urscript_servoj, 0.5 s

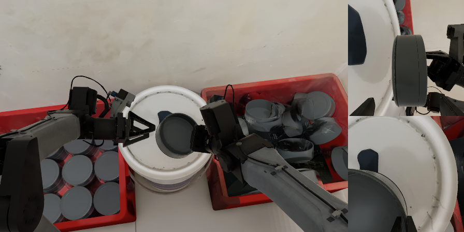R joints 25 83 44 -18 -1 32, 315 -80 70, 48 25 -84, -4 -95 -31, 8. L joints -1 106 54 -24 72 -8, 320 65 94, 6 -95 -30, -10 -30 95, 71. Camera 60 -4 718, 44 0 -90, -1 -100 0
servoj([0.4345, 1.4521, 0.7733, -0.3153, -0.0214, 0.5612]) # right
rq_move(234) # right
servoj([-0.0158, 1.8572, 0.9485, -0.4227, 1.2561, -0.1311]) # left
rq_move(57) # left

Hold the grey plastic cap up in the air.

rq_move(249) # right
servoj([-0.1571, 1.8642, 0.8445, 0.0042, 1.1991, -0.5048]) # left
rq_move(55) # left
